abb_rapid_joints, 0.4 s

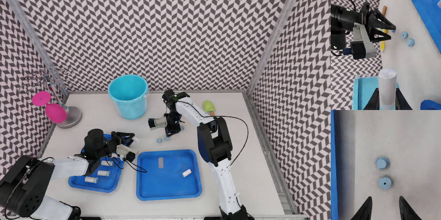R joints 26 132 115 -68 -13 -74, 407 -65 63, -3 24 -97, 98 17 1, 40. L joints -19 87 27 39 28 92, 342 101 122, 62 -72 -32, -32 14 -94, 22. Camera -124 -63 881, 64 1 -77, 0 -100 -1
T_ROB_R: MoveAbsJ [25.6,131.9,115.2,-67.9,-13.2,-73.7], vmax, fine, tool0;
T_ROB_R: g_MoveTo 39.9;
T_ROB_L: MoveAbsJ [-19.3,86.5,27.3,38.6,27.6,92.4], vmax, fine, tool0;
T_ROB_L: g_MoveTo 22.3;

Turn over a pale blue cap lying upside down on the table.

T_ROB_R: MoveAbsJ [31.3,140.4,128.0,-77.5,1.1,-68.2], vmax, fine, tool0;
T_ROB_R: g_MoveTo 40.1;
T_ROB_L: g_MoveTo 17.4;
